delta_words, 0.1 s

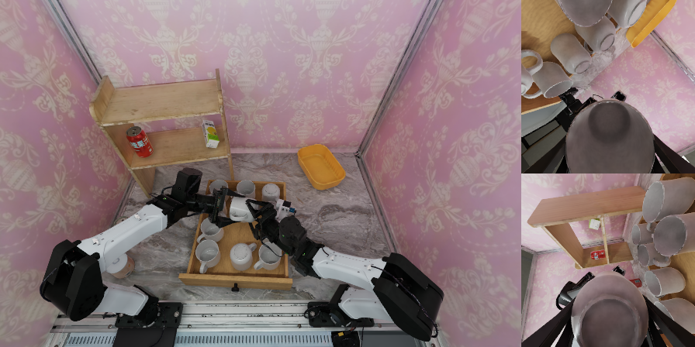R -39 664 388, -70 10 70, -3 99 -17, 76. L -75 661 395, 91 40 10, 20 -63 75, 77. Camera 890, 0 77 63, 100 1 0

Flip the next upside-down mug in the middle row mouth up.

R tipaway 0 close 11 L close 15
